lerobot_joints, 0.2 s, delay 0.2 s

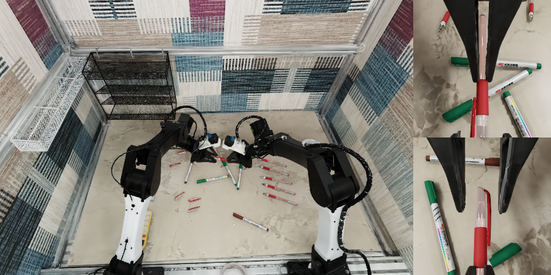R joints 20 116 81 -26 -40 -50, 408 -48 84, 13 73 -67, 98 -18 -1, 8. L joints -18 135 110 -54 54 76, 422 21 84, -16 -80 -58, -98 18 1, 31. Camera -113 56 880, 63 -1 -78, -3 -100 -1
{"right_j1.pos": 19.9, "right_j2.pos": 115.8, "right_j3.pos": 80.9, "right_j4.pos": -25.6, "right_j5.pos": -40.3, "right_j6.pos": -49.6, "right_grip.pos": 8, "left_j1.pos": -18.3, "left_j2.pos": 134.8, "left_j3.pos": 110.2, "left_j4.pos": -53.5, "left_j5.pos": 53.6, "left_j6.pos": 75.9, "left_grip.pos": 33}

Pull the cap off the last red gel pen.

{"right_j1.pos": 19.9, "right_j2.pos": 115.8, "right_j3.pos": 80.9, "right_j4.pos": -25.7, "right_j5.pos": -40.4, "right_j6.pos": -49.5, "right_grip.pos": 0, "left_j1.pos": -18.3, "left_j2.pos": 134.8, "left_j3.pos": 110.2, "left_j4.pos": -53.4, "left_j5.pos": 53.5, "left_j6.pos": 75.8, "left_grip.pos": 0}
